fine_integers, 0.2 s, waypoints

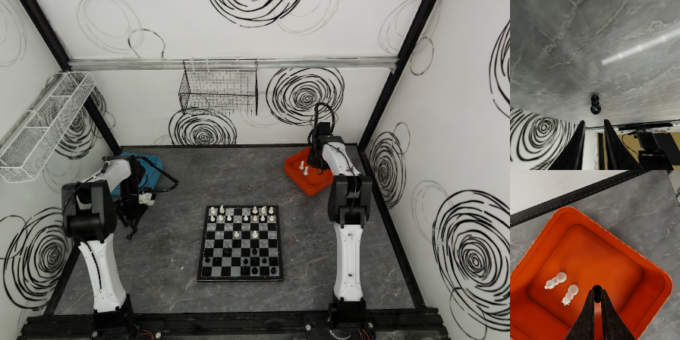R 576 -342 67, 41 -15 -90, -35 -94 -1, 8. L 325 374 50, -39 19 -90, -44 -90 0, 26. Camera -135 -55 896, 64 -2 -77, -2 -100 0
57623,-34172,6666,29428,-5403,6773,832,32531,37402,5006,-28902,6748,6594,2577

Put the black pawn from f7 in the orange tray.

57732,-34569,5013,29559,-5377,6472,442,32491,37415,5022,-28900,6722,6621,2454
